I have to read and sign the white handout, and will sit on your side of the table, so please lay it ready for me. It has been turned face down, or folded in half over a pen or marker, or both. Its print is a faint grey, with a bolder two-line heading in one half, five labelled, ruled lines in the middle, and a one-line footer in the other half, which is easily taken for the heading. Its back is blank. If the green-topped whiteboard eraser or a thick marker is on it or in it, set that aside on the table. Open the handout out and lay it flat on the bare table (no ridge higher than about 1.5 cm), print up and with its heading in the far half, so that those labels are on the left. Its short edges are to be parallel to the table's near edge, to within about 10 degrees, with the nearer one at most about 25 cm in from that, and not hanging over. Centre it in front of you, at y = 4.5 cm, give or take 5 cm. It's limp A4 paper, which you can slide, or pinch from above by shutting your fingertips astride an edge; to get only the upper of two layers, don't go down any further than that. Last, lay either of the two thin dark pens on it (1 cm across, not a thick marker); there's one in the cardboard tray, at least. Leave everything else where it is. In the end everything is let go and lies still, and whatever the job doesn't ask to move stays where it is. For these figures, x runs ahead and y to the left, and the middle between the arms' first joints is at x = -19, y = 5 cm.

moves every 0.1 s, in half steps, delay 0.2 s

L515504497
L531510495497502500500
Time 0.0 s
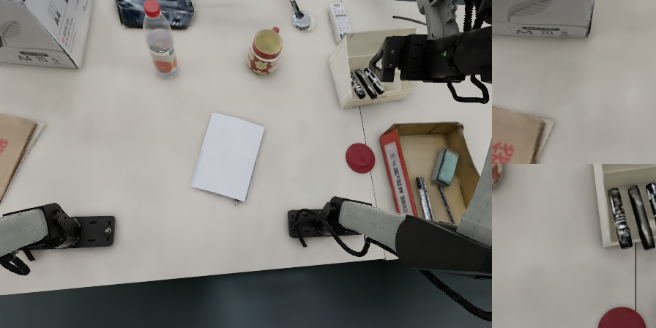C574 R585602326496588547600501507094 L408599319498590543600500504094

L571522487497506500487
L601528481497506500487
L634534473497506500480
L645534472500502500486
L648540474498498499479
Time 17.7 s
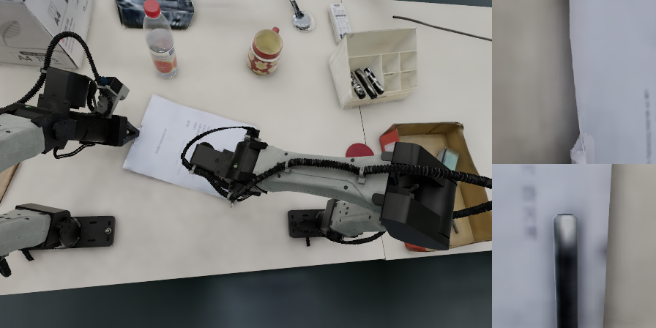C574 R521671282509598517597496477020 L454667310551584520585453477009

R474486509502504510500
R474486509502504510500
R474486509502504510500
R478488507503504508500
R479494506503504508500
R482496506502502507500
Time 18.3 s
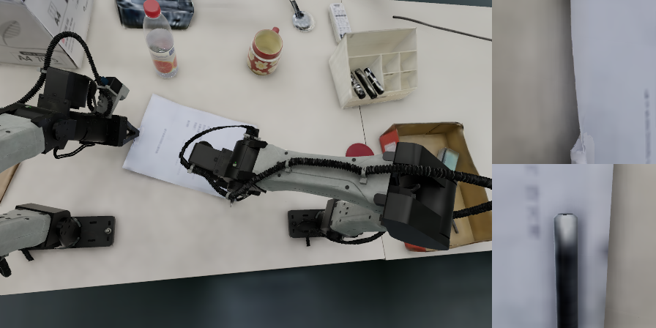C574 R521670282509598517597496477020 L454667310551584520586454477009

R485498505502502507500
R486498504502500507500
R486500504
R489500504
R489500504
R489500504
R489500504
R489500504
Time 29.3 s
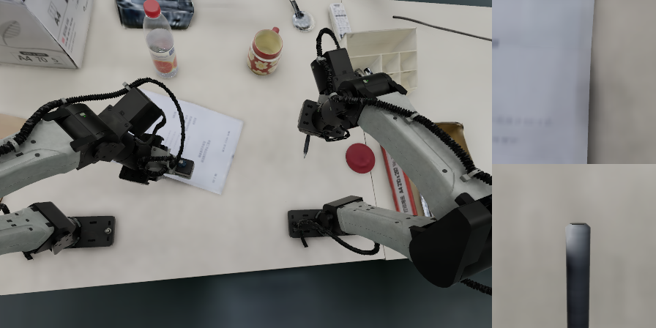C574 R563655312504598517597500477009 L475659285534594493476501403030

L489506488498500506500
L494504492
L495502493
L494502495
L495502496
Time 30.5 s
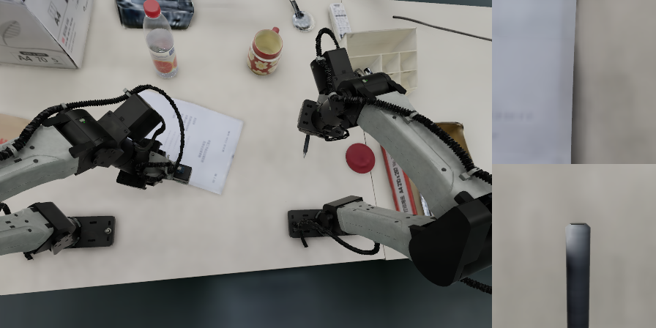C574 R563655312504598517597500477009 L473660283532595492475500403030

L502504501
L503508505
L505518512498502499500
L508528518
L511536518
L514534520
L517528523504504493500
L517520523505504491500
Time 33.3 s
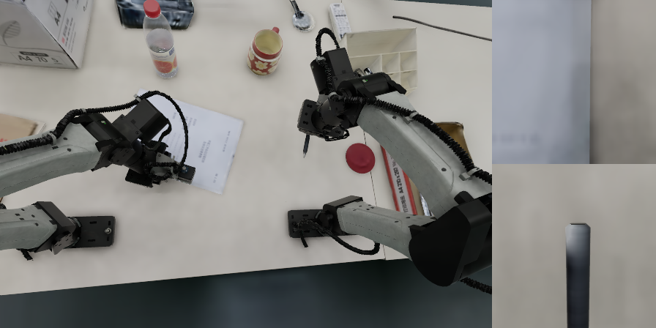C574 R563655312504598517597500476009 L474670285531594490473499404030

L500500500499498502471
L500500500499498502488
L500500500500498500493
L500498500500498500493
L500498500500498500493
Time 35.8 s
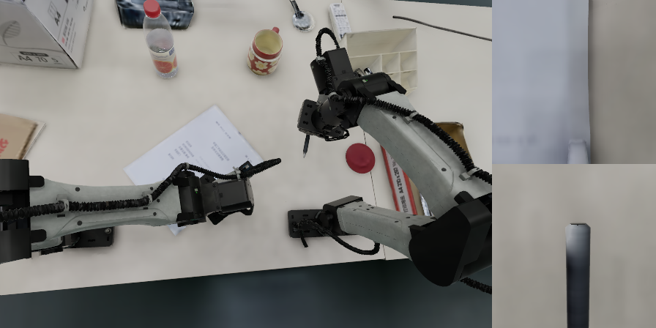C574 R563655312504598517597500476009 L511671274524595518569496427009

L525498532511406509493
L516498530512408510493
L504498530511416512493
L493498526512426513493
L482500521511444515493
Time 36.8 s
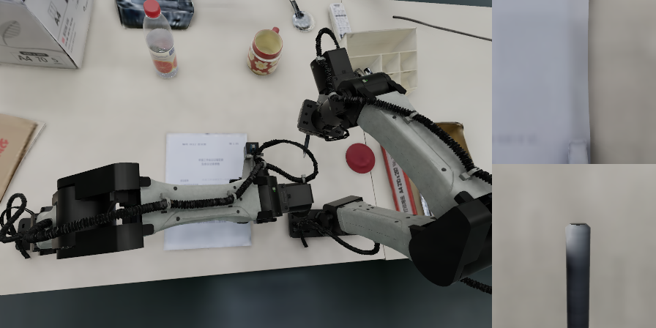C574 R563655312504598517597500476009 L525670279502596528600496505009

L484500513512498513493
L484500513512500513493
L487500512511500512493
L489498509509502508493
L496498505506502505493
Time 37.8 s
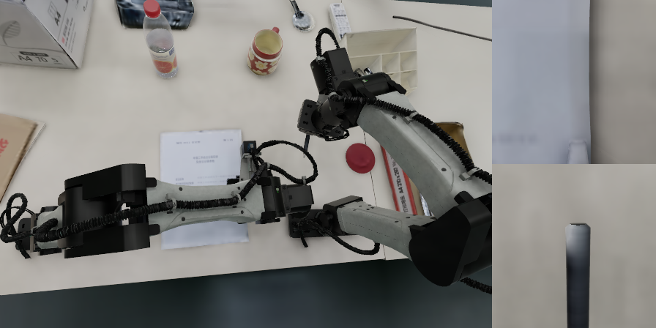C574 R563655312504598517597500476009 L523670281495594533600502508009

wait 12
L501498498498500499514
L501494498498500499513
L498474499498500499520
L493454499498502499510
L466428503498502499506
L438404505498504499500
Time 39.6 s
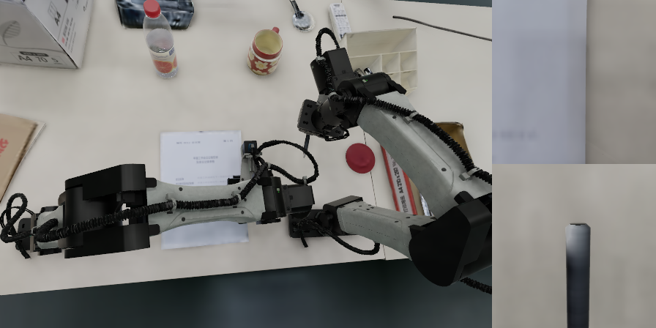C574 R563655312504598517597500476009 L523669281496594533600502508027

R487502491 L392390513497506497500
R470504482 L354396517496508499500
R433510461500498500492 L321422528496506502500
R405516442 L312444531496506502500
R376524420500500500492 L311458530496508502500
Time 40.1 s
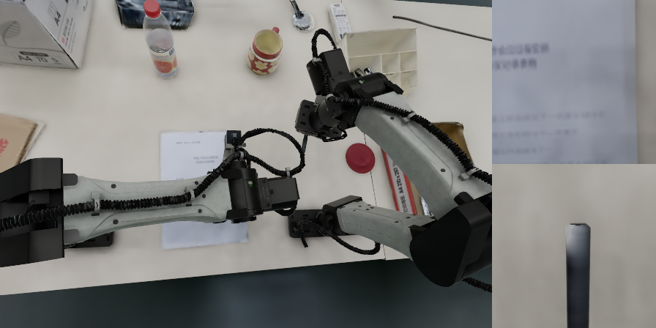C574 R560655311504598518597500477009 L508654282499594533600500503030

R365532408498506499492 L315464528494510500500
R361538404497510497492 L323466535494512500500
R358534410498516499492 L324472539494514500500
R352526423505518504492 L327478533495516503500
R350524429508516507492 L329482524493520505500
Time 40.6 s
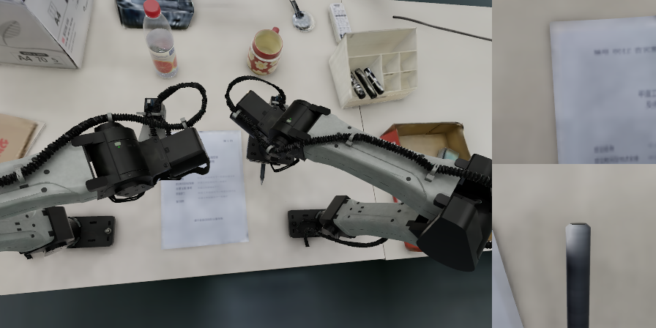C574 R532660294504599516599498489009 L471644291500595532600499503030

R376536441506516505492 L347488500492524503500
R404546452505514504492 L364492483493526502500
R444546473503514503492 L407500470492528501500
R469544487503510503492 L441504468493528499500
R484528497503508503492 L480510475494524498500
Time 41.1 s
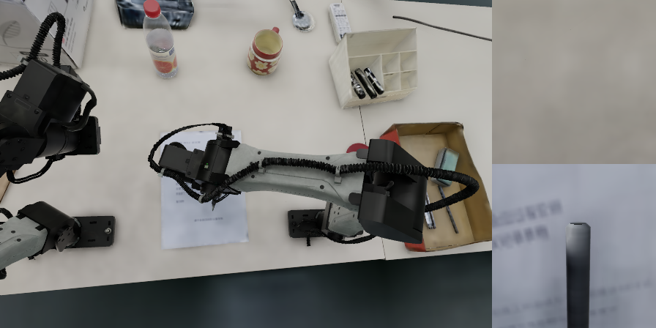C574 R506668280504598517599499487009 L437637297498595531600501505030

R493520499 L497512482498518496500
R500514497 L506512487500512494500
R505512497 L505510491501506493500
R510512495 L504508493502502494500
R511512493502498494492 L502508494502500494500
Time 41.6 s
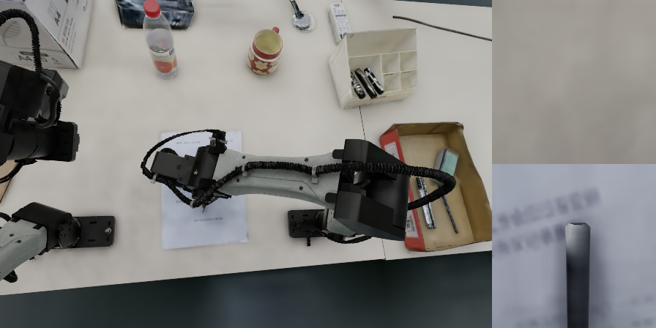C574 R502672280501598518598502482009 L431637294499596527600503494030

R512512495502498494492 L503506497502498494500
R514512493501498493492
R514510496501500493492 L503500505
R514510496 L502498507
R513506498 L502498507
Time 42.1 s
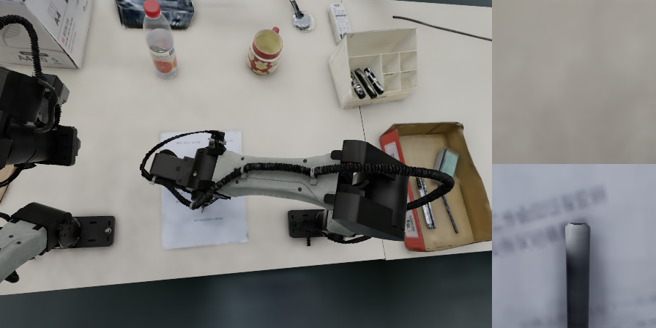C574 R501672279501598519598502483009 L431638293501596527600501494030

R510504498 L501498508
R507502498 L502498507
R504500498 L500498506
R504500498 L500498503
hold
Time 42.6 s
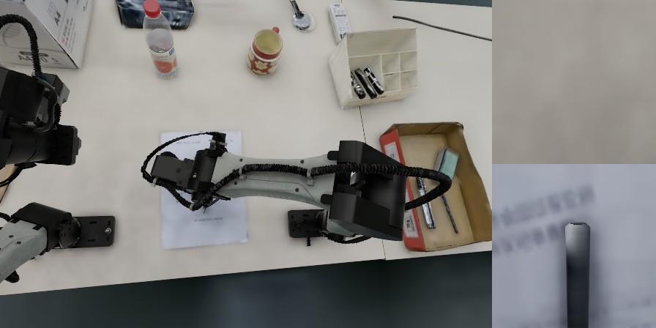C574 R502673279503598519598501483009 L432638293502596527600500494030

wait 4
R503498500498500499506
hold
R500494500500500500516
R500490500500500500516
R503470503500500500518
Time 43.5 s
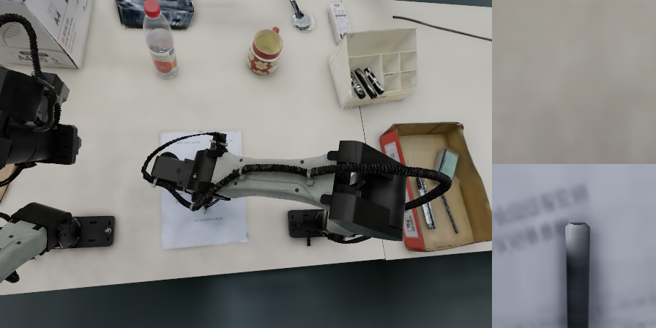C574 R503673279504598519598500483012 L432638293502596528600500494030

R506450508500500503508
R527420523505500504500
R544392541508500509500
R573376560512498510500
R599380572515496505500
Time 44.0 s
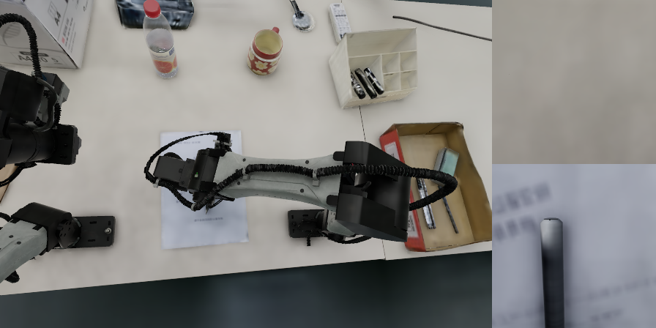C574 R507670279508598518598496482032 L432638293502596528600500494030

R617400569513494498500
R623416563512492492500
R600436546509490492500
R573450531508488494500
R542472515504488495500
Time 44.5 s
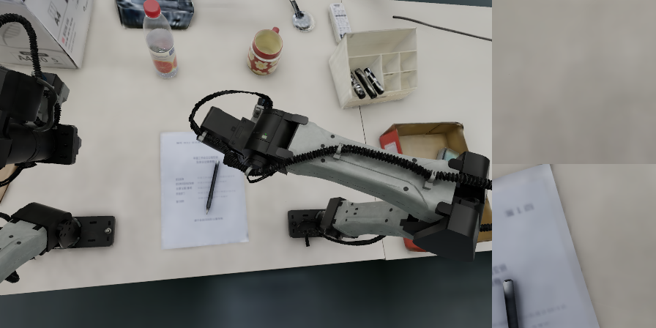C574 R524649292504597526598502478032 L432638293502596528600500494030

R523484510503490497500
R510488506503492500500
R506488508505494504500
R505488507505496504500
R503488508505498504500
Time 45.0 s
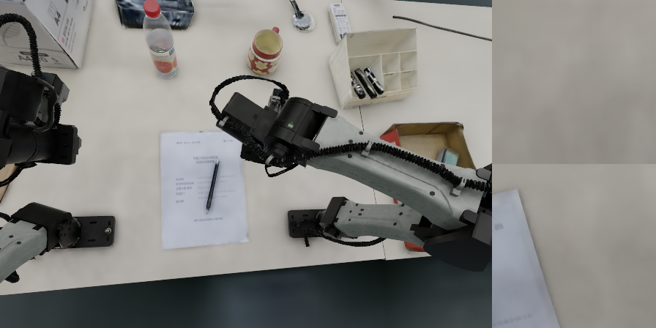C574 R531645294507596526598498482032 L432638293502596528600500494030

R502488507505498504500
R500492506
R500496503
hold
hold
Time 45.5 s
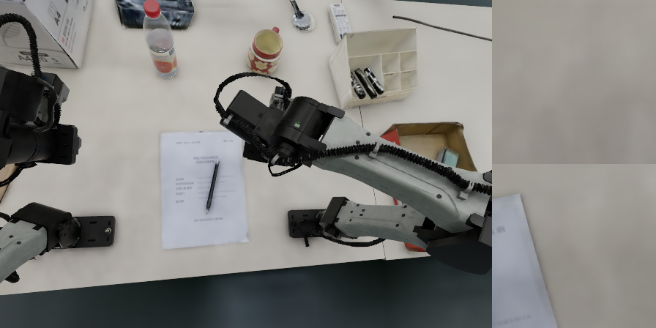C574 R532644295505596528599499484032 L432638293502596528600500494030

hold
hold
hold
hold
hold
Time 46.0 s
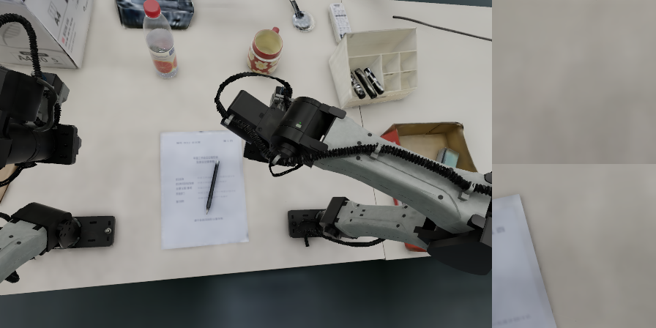C574 R532644295505596528599499484032 L432638293502596528600500494030

hold
hold
hold
hold
hold
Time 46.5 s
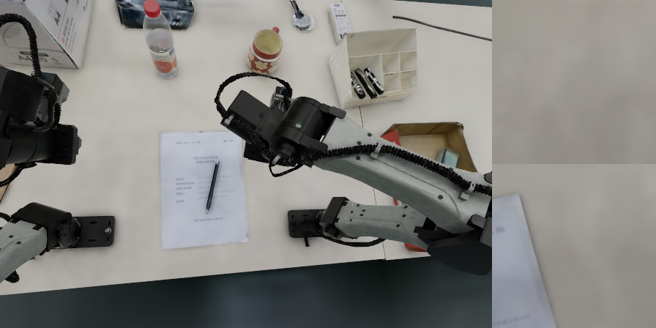C574 R532644295505596528599499484032 L432638293502596528600500494030

hold
hold
hold
hold
hold
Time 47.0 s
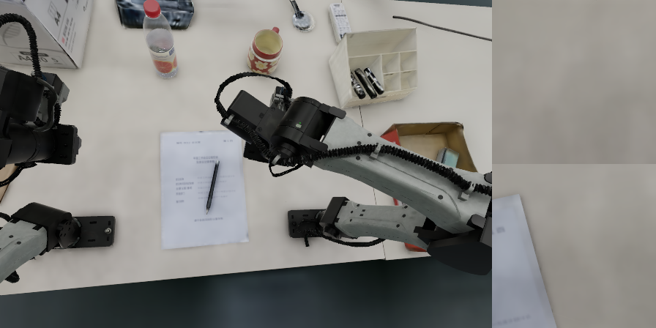C574 R532644295505596528599500484032 L432638293502596528600500494030

done
